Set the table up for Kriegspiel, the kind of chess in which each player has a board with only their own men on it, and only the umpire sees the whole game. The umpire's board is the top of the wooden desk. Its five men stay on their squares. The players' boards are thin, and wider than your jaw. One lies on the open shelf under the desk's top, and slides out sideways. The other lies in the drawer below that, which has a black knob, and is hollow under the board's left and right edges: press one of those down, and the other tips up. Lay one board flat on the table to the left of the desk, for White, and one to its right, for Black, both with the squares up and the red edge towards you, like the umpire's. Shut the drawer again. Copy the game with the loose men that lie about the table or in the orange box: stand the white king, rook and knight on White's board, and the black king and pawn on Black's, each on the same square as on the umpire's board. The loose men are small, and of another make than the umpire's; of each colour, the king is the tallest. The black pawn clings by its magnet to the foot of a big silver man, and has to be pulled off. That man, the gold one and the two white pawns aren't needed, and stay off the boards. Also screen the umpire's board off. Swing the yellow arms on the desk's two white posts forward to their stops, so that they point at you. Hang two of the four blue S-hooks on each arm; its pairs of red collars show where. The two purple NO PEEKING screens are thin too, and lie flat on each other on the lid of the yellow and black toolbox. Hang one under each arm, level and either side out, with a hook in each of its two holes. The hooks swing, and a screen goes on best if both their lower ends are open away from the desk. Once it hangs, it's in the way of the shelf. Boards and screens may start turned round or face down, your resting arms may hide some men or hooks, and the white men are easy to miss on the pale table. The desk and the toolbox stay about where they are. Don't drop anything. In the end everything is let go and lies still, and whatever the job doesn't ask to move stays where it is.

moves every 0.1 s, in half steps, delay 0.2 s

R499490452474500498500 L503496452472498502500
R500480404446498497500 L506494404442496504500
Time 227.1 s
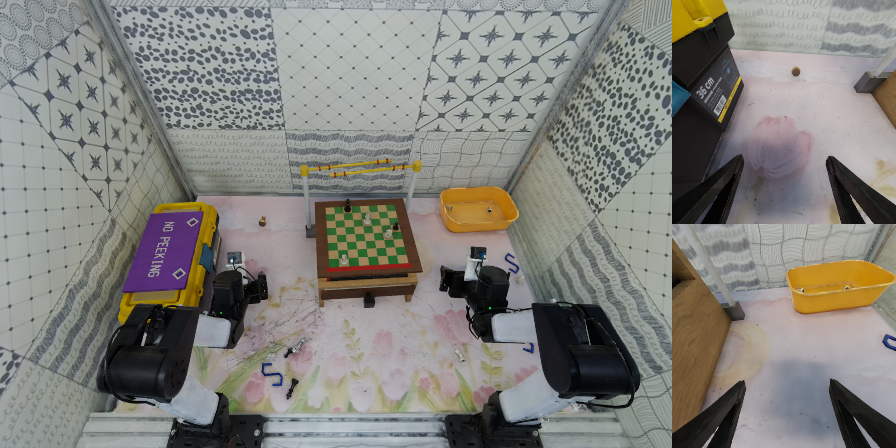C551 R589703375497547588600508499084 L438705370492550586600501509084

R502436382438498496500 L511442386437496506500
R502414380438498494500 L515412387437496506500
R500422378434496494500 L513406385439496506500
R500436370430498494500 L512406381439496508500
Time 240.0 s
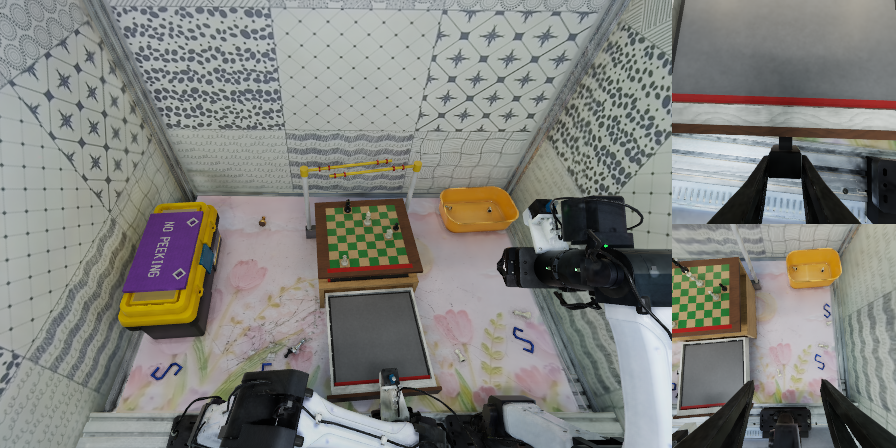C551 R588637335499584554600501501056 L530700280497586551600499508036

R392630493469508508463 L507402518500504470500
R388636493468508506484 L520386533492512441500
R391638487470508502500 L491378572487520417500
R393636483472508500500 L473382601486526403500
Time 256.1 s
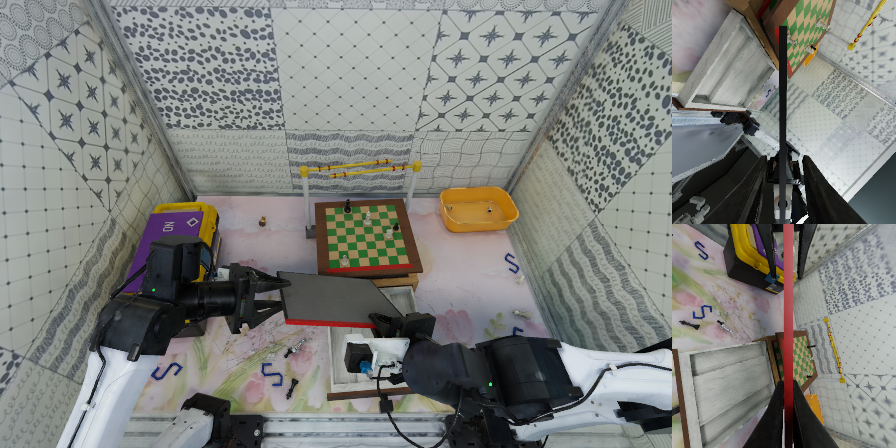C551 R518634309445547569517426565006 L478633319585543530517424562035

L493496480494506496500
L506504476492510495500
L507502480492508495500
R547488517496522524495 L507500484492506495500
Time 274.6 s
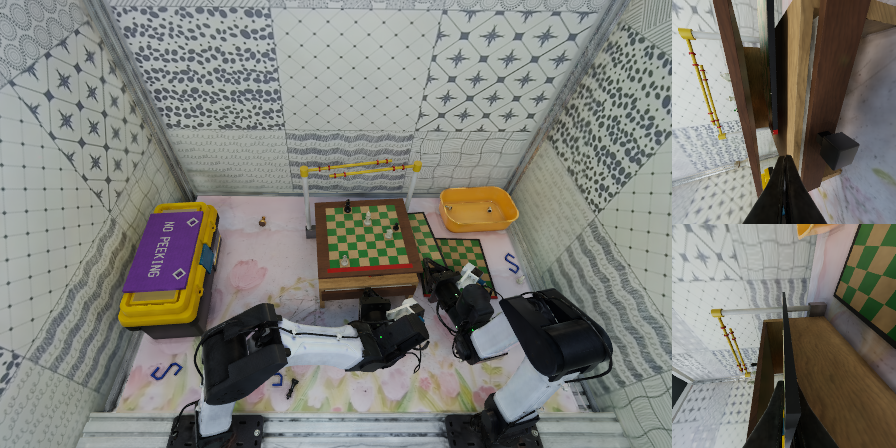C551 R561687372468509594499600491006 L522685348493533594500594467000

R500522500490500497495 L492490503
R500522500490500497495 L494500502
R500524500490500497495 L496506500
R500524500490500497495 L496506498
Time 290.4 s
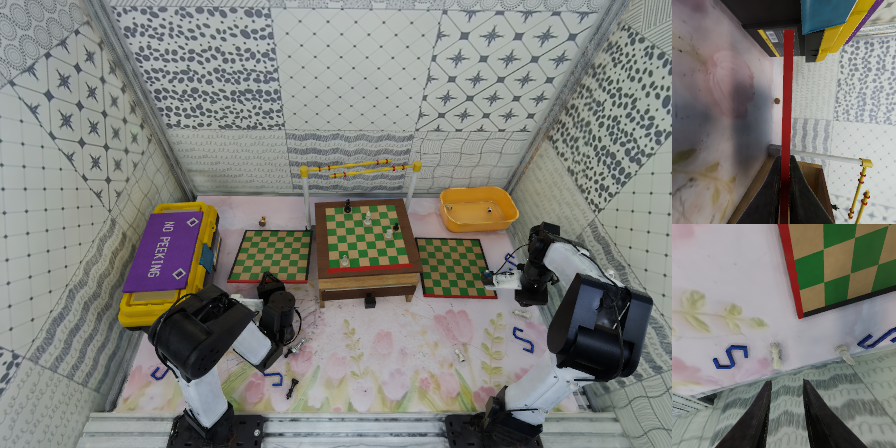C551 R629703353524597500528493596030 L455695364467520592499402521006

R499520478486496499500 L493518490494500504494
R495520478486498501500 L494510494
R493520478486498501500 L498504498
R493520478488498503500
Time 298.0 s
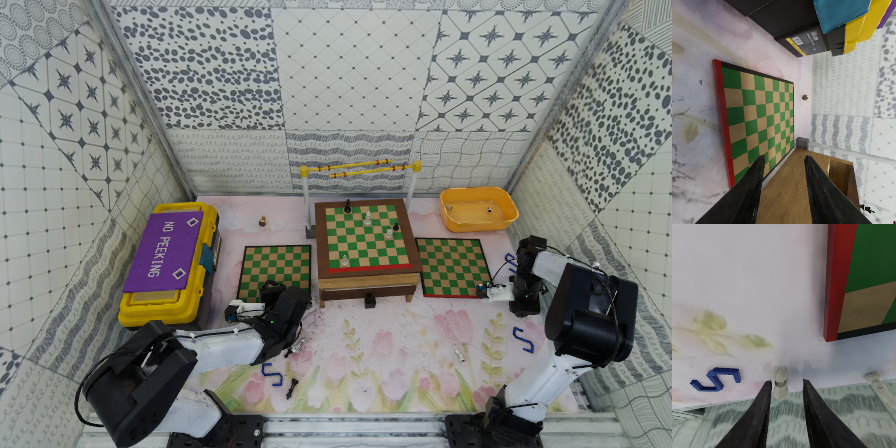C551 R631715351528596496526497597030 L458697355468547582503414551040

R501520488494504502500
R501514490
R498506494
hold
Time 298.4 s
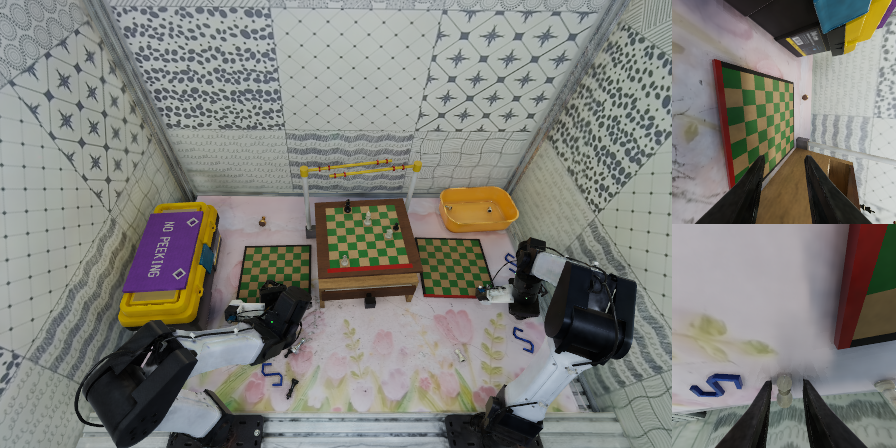C551 R631718350527596493527499596030 L458697355468547582503414551040

hold
R500500498500500500470
R500500498500498500470
R500500500500498500488
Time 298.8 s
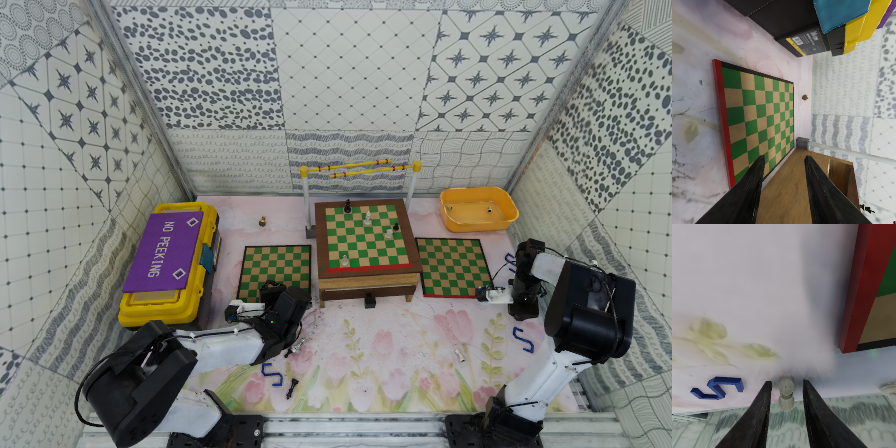C551 R631718349527596493528499596022 L458697355468547582503414551040

R498500498500498502488
R498500498500498502488
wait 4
R491466491500504504490 L483490487478524525500
R483432487502508506490 L466480472455550549500
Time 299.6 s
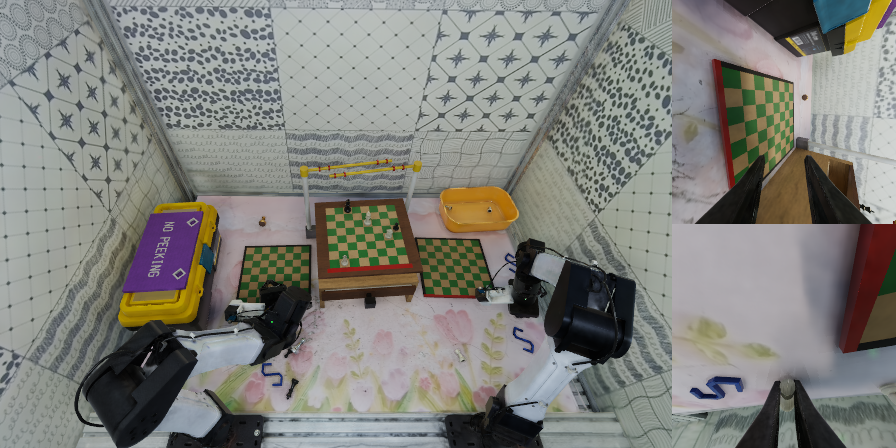C551 R631718349528596493527499596012 L458697355468547582503414550040

R443400486517518513490 L448458461444568565500
R408376498537526516490 L439450454439578570500
R372384496545532519490 L441454450437582574500
R345412484540530525490 L443460446437586572500
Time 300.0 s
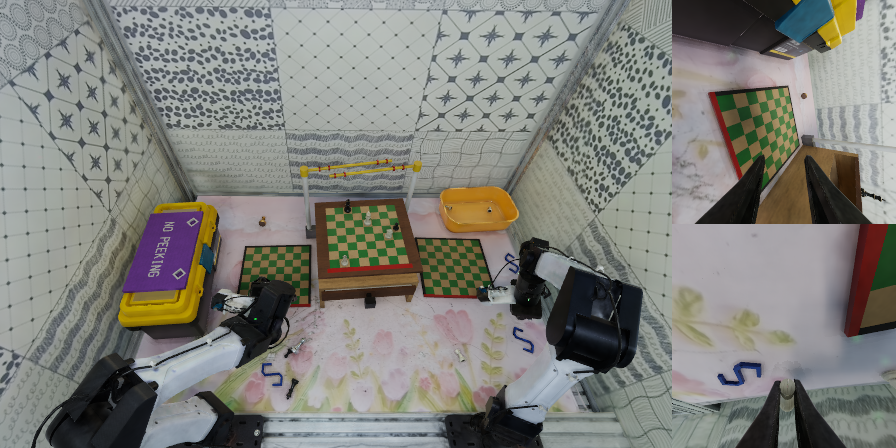C551 R628711346524597494531498595012 L452688353473552581526422558040

R335444475532532528490 L445460444439588570500
R339458478530534530490 L448458443441588568500
R337462485528534530490 L452448441448590565500
R334464489528536532490 L454442441452590561500
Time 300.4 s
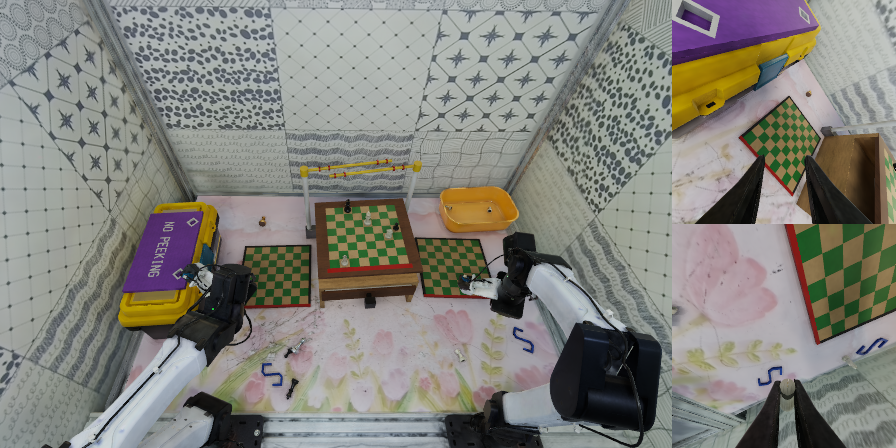C551 R605697344516598513540481590012 L439675349479561576565451558040

R334464499530536532490 L451434447460580556500
R335464505532538532490 L451430453467572552500
R335464515536538532490 L460438467479552539500
R332462523538540533490 L465448480488532527500
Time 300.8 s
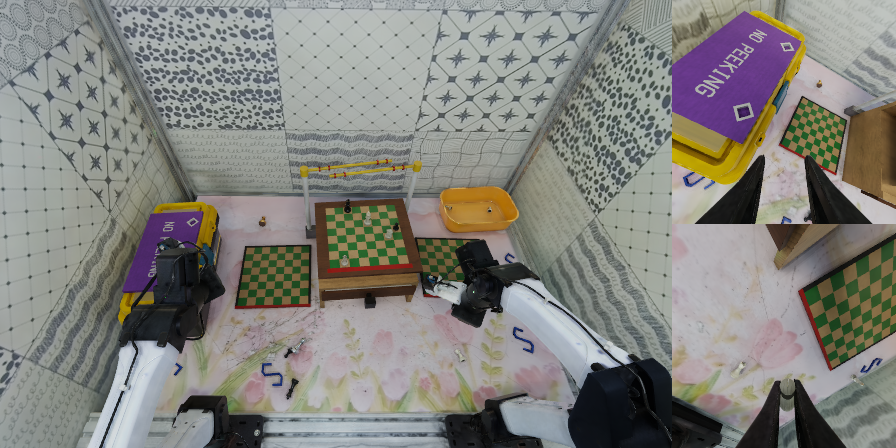C551 R578694340506597523548477585012 L426661343480569570590484541040

R328462531540540535490 L489474487493524514500
R323462537540540537490 L503490492496518506500
R317456544544540539490 L512500495498514500500
R311450548545538543490 L512500497500510498500
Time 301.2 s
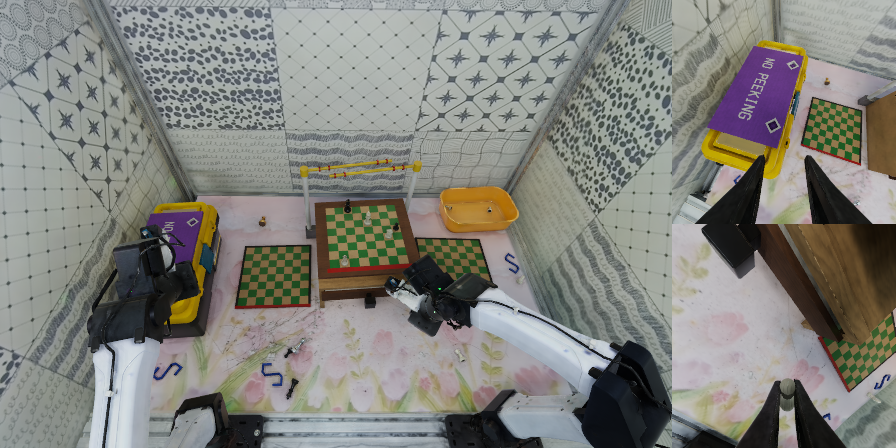C551 R552693337498594533557474578012 L418653340478570568595500531040

R308450550547538545490 L510496499502508498500
R306452550547536547490 L510496499502506498500
R306456552549536549490 L508496499
R306456556551536551490 L504496498
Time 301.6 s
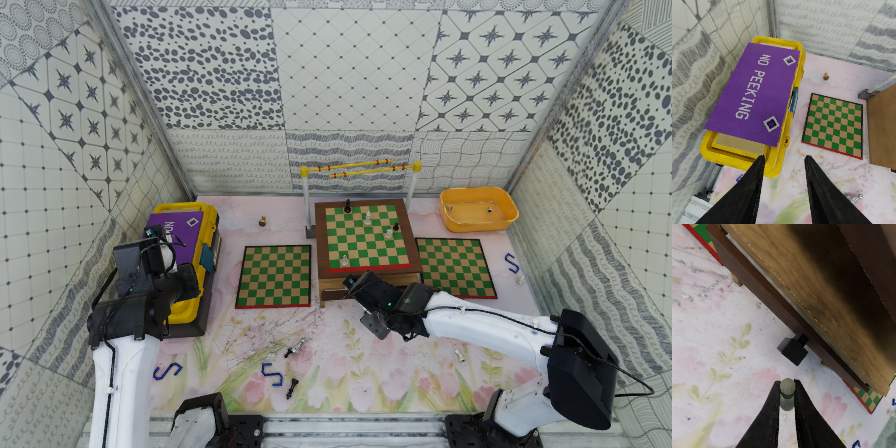C551 R525694339492588548567470568012 L419654340480571567596501528040

R309458568551536553490 L502496500
R313458578553534553490
R329460603555536556490
R342462618554536558490
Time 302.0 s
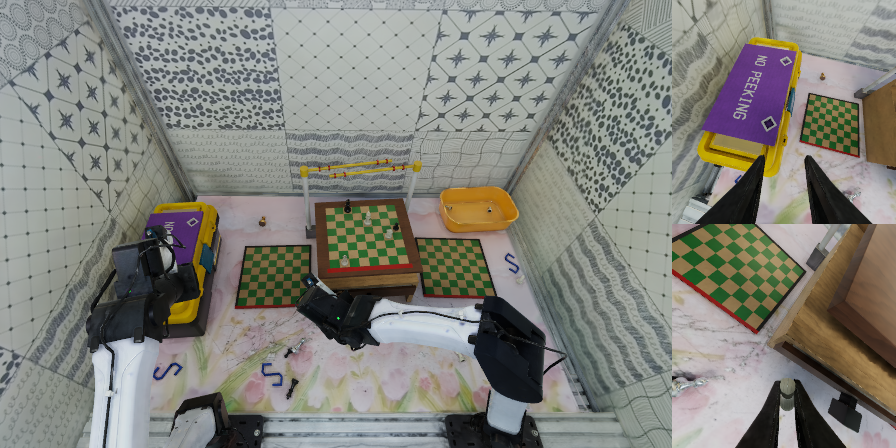C551 R498696345486576564578469555012 L420653339481571568597500526040

R365470636554538560490
R380474645554536560490
R406480650554538560490
R424484649552536557490
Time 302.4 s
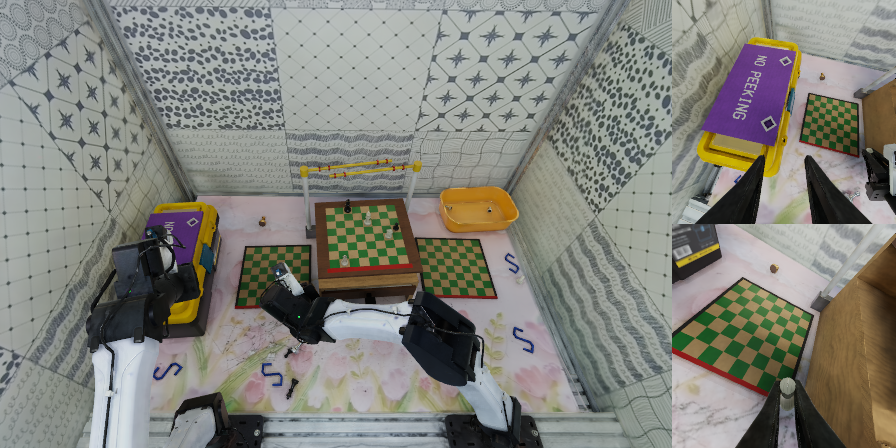C551 R475701360482558580588474539012 L420653339481571568597500526040

R442482625549532553490
R454480599545528549490
R466476566537522542490
R467474542532516538490
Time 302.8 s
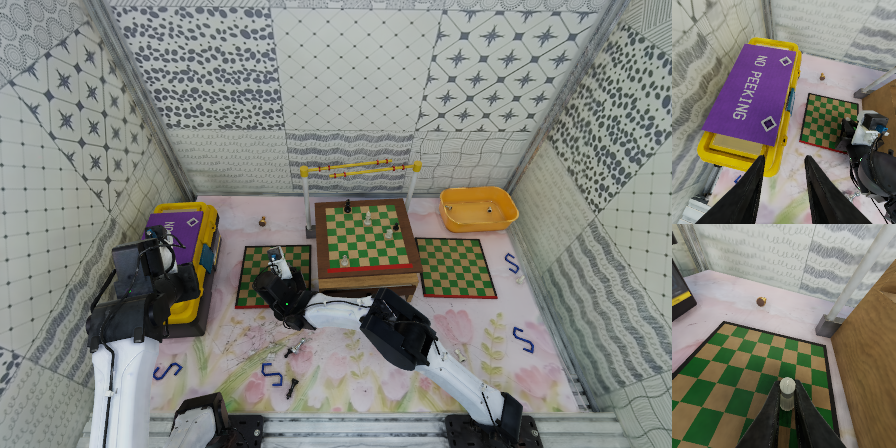C551 R465709382487538591597486520012 L420653340481571568597500526040

R475476520524512530490
R483486513517508521490
R490486507511506517490
R490486503509504513490
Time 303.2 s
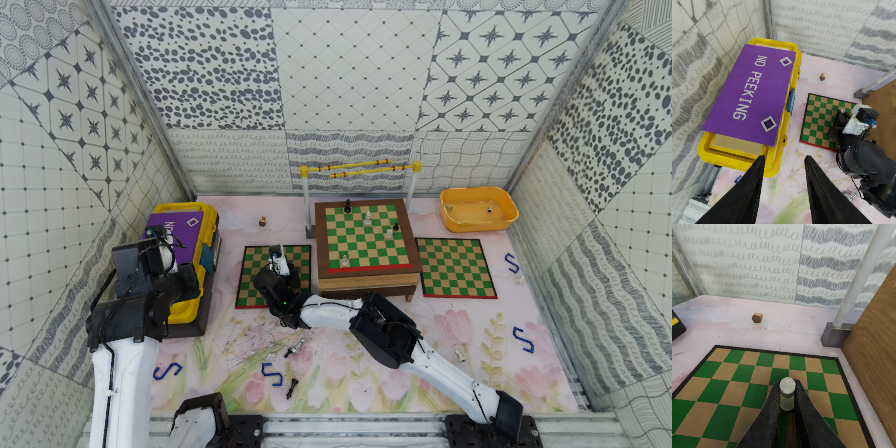C551 R462712389489527596599495513012 L420653340481571568597500526040

R492486503509504513490
R492486503509504513490
R492486501507504512490
R492486501507504512490
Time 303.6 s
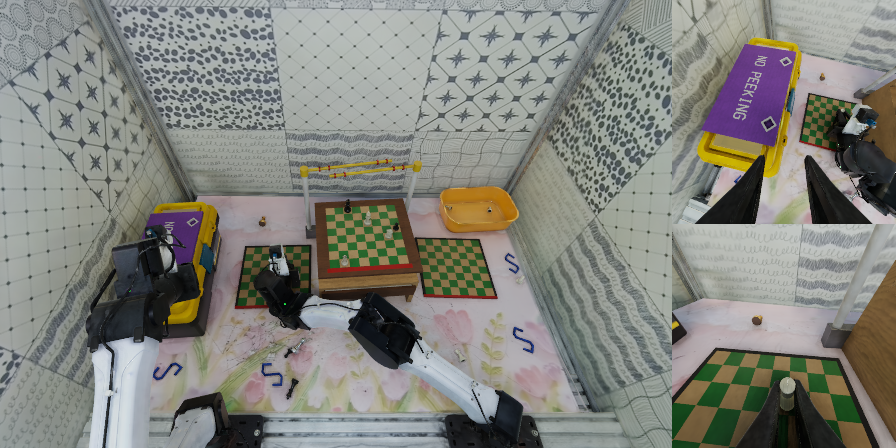C551 R462712389489525596599496513012 L420653340481571568597500526040

R492486501505504510490
R494486500505504508490
R494486498504502506490
R496488498
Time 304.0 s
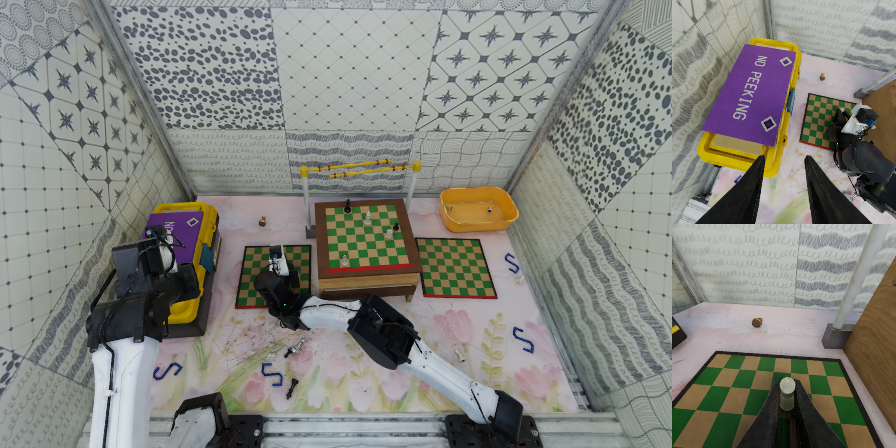C551 R461712390490523597599498511012 L420653340481571568597500526040

R494492496
R494494496
R494494496
R496496498
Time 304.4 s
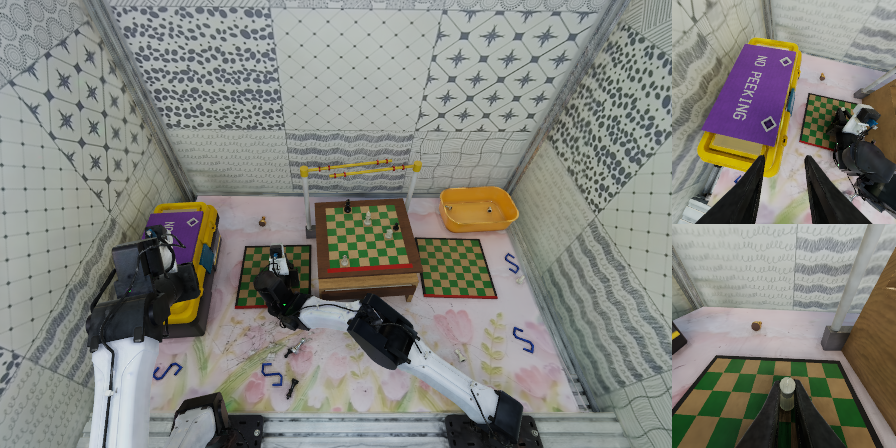C551 R461711390490522597599500510012 L420653340481571568597500526040

hold
hold
hold
R494502496
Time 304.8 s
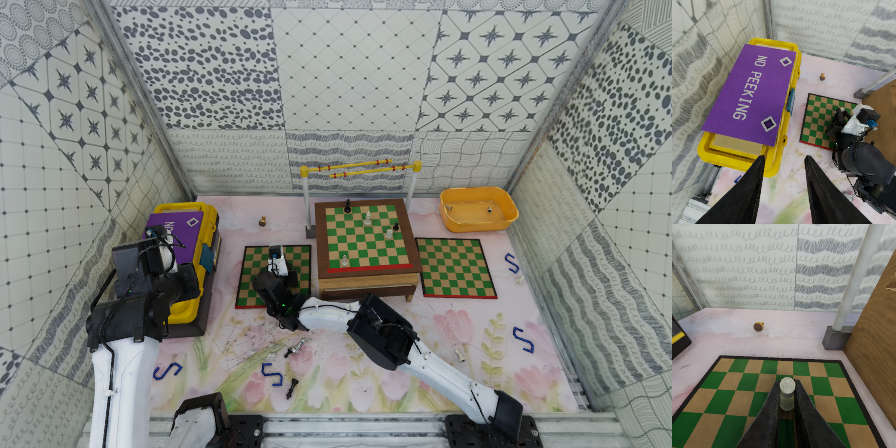C551 R461710389490521597599500510012 L420653340481571568597500526040

R489506491
R491508491
R495516492
R500524494496500494490
R504524496496500494490
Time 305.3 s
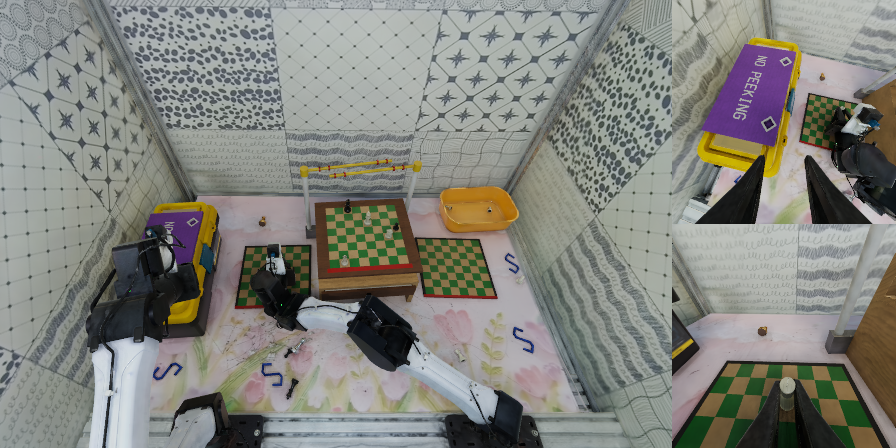C551 R459708389489520597599503511012 L420653340481571568597500526040

R504522498496500494515
R504520498496500494515
R504520498496500494513
R504518498
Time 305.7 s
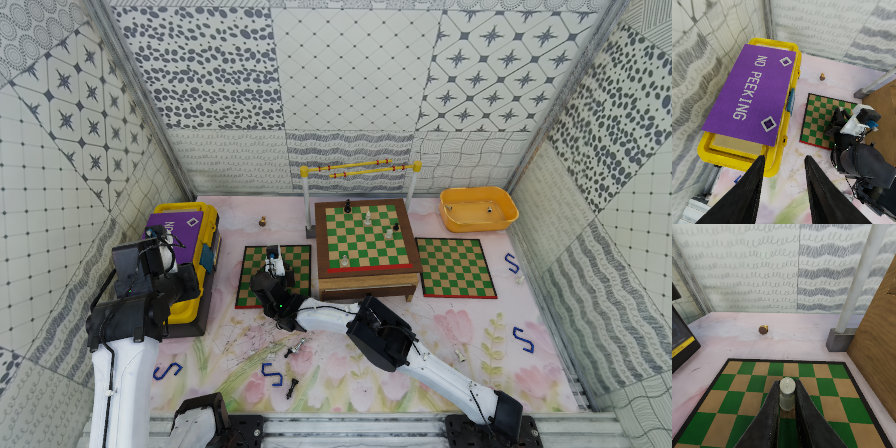C551 R459709388489520597599503511019 L420653340481571568597500526040

R504510500
R502506500
hold
hold
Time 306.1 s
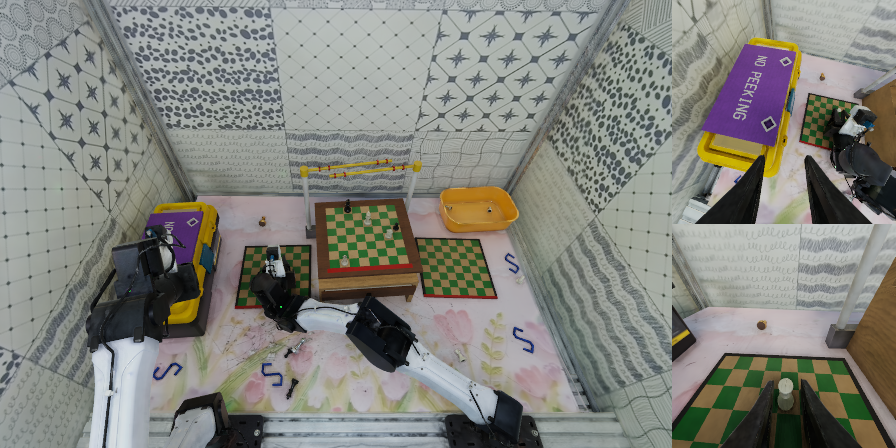C551 R459711388489522597599500511026 L420653340481571568597500526040

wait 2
R505458482504502506500
R510418465505506510500
R524390439503510510500
R525348425505514516500
R546338403505516518500
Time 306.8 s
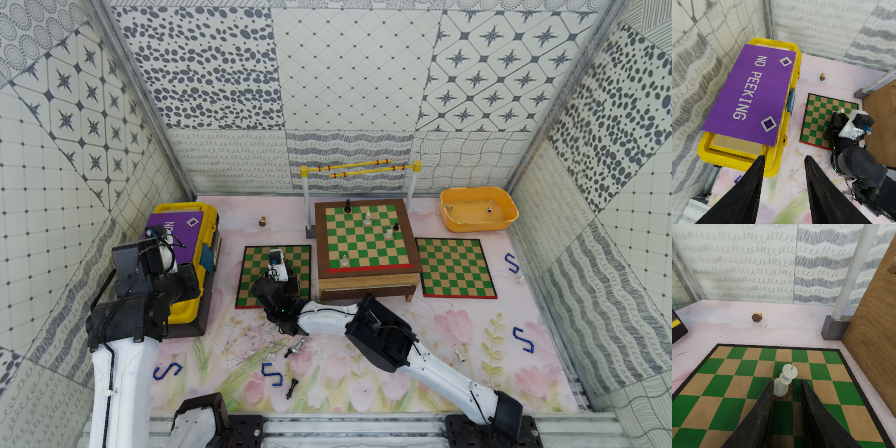C551 R462713385492524597600498509026 L420653340481571568597500526040

R569348390505520518500
R587388391501520512500
R589420401501518508500
R583448423502514506500
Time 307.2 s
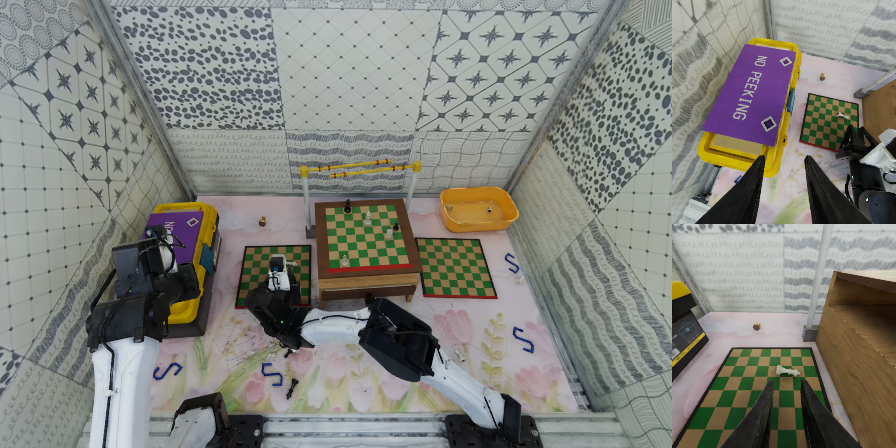C551 R468696369496523597600501504026 L420653340481571568597500526040

R576462439500512502500
R569460454502510504500
R563452460504510506500
R564444464503510508500
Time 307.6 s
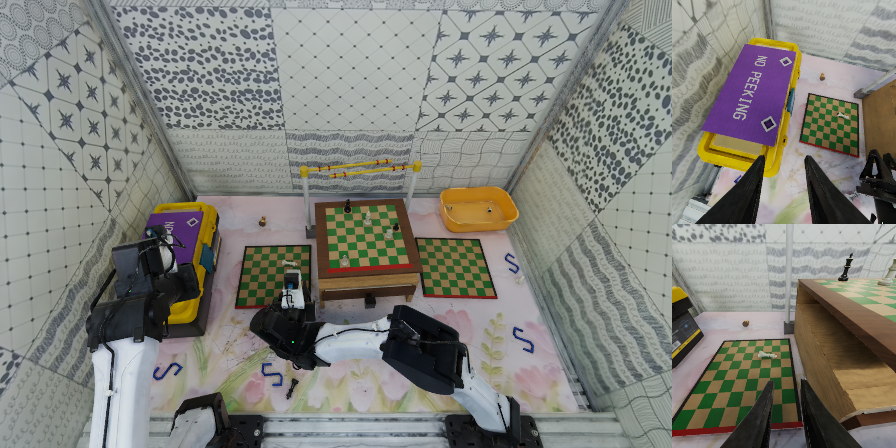C551 R479693356501525597600500499026 L420653340481571568597500526040

R566442466505510510500
R578442467505510510500
R588444470505512512500
R616448475503514512500
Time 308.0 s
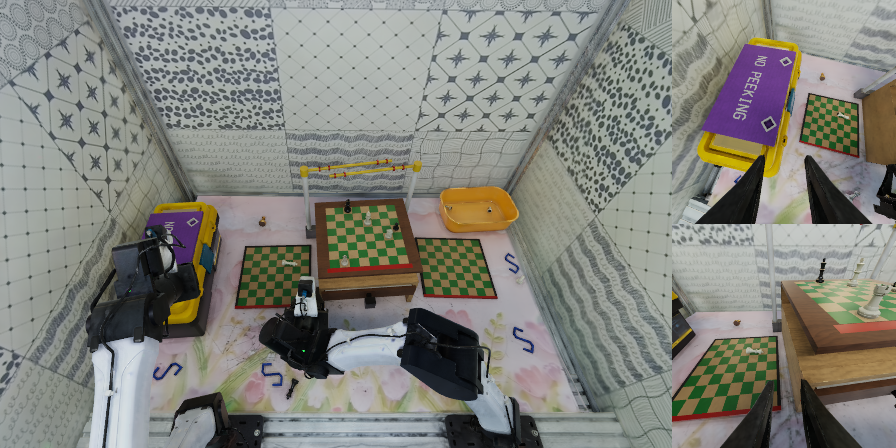C551 R488690350504525597600500496026 L420653340481571568597500526040

R638450481503518512500
R659460488501520510500
R666468499501522510500
R672480511499526508500
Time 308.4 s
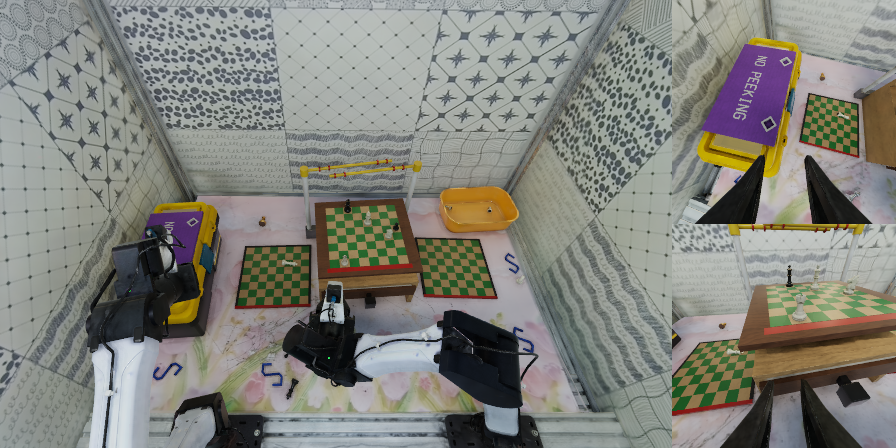C551 R505686345508525596600503491026 L420653340481571568597500526040

R669488515497526508500
R663492519493526508500
R659498520492526507500
R653504528490526507500
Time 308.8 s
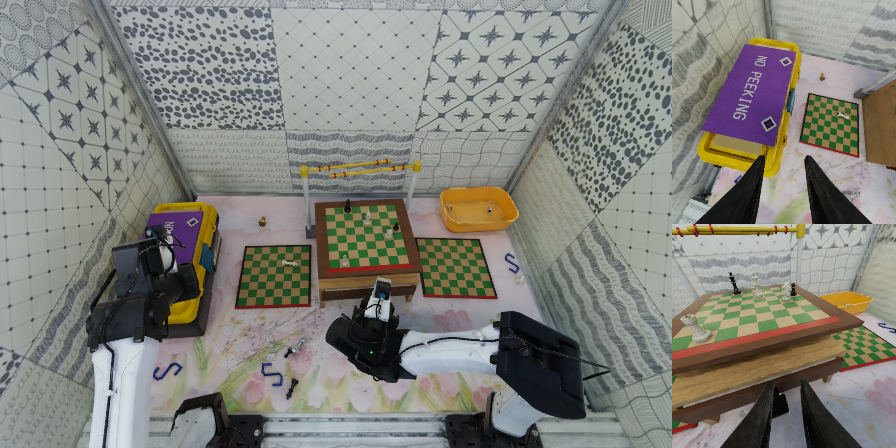C551 R532685347520527594597505477026 L420653340481571568597500526040

R650512532488526507500
R646520537486526505500
R642522541486524505500
R637520545486524505500
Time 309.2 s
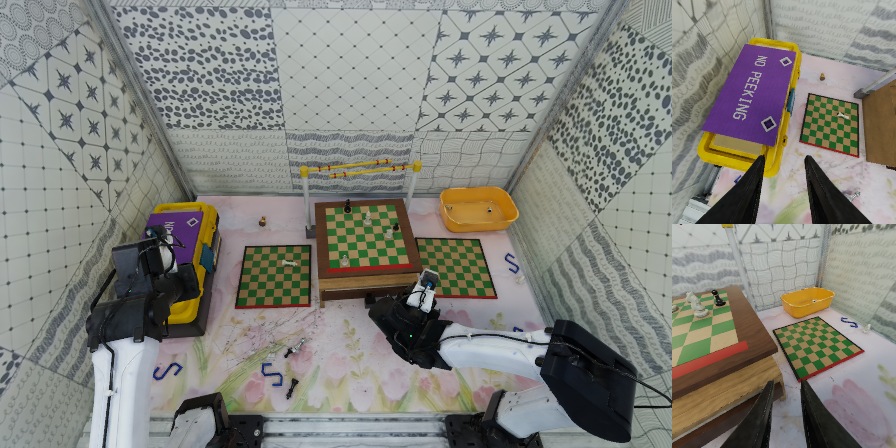C551 R559687352538532587591506458026 L420653340481571568597500526040

R637518547488524507500
R637516551490524507500
R639520551492522507500
R639532549490522507500
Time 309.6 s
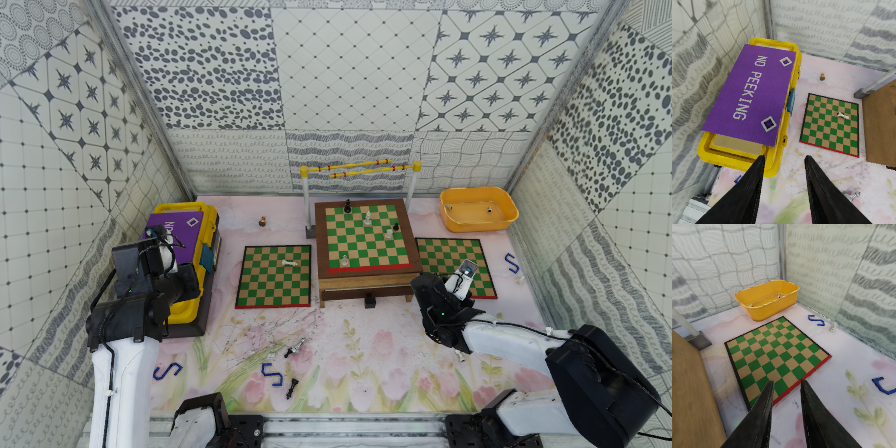C551 R586691358555540573579504439026 L420653340481571568597500526040

R639536549490520507500
R633530553493520508500
R629522556502520506500
R607516553506516504500
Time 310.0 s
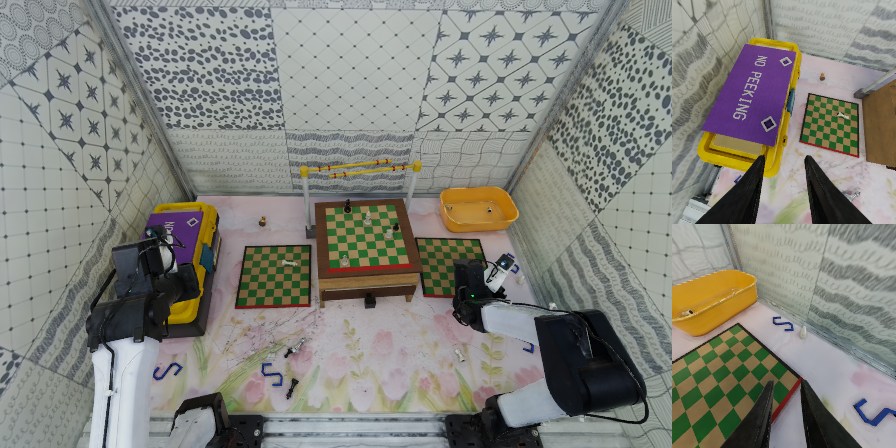C551 R613700362568548555564498423026 L420653340481571568597500526040

R591512546506514502500
R564500538508508503500
R550488535510506501500
R526482528510502501500
